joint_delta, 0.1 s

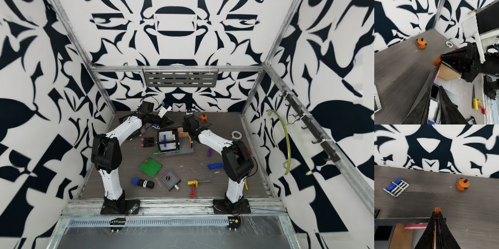R joints 32 105 76 -8 21 14, 468 -75 179, 82 9 -56, 13 -99 3, 7. L joints -17 113 95 -29 44 14, 449 41 209, 26 -81 -52, -82 -47 33, 19. Camera -129 -46 891, 63 -2 -77, -1 -100 1

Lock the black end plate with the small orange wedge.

R497497494513493496493 L500500500500500500499
